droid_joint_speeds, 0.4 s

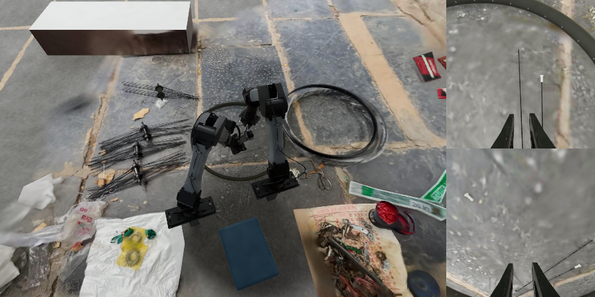R joints -6 130 83 -41 -3 49, 405 -231 87, 3 5 -100, -81 -58 -5, 24. L joints -41 135 66 8 31 43, 289 -166 60, -2 -67 -74, -100 3 0, 20. Camera -344 167 1143, 52 -17 -84, -32 -95 0

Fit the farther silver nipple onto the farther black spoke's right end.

[0.03, 0.37, 0.74, -0.38, 0.03, -0.53, 0.74, -0.02, 0.02, 0.01, 0.00, -0.01, 0.00, 0.79]
